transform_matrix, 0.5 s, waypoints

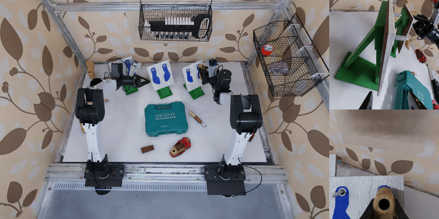R 550 -216 178, 87 48 -12, 48 -88 -1, 24. L 496 105 133, 20 -93 -31, -66 -36 66, 46. Camera -122 -27 947, 47 3 -88, 1 -100 -2
right matrix: 0.115 0.478 0.871 0.550 0.048 -0.878 0.476 -0.216 0.992 -0.013 -0.124 0.178; gripper: 0.024
left matrix: 0.726 -0.657 0.203 0.496 -0.066 -0.361 -0.930 0.105 0.684 0.662 -0.306 0.133; gripper: 0.046

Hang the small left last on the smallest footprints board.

right matrix: 0.115 0.478 0.871 0.556 0.057 -0.878 0.475 -0.211 0.992 -0.005 -0.128 0.172; gripper: 0.000
left matrix: 0.727 -0.656 0.203 0.496 -0.066 -0.361 -0.930 0.105 0.684 0.663 -0.306 0.133
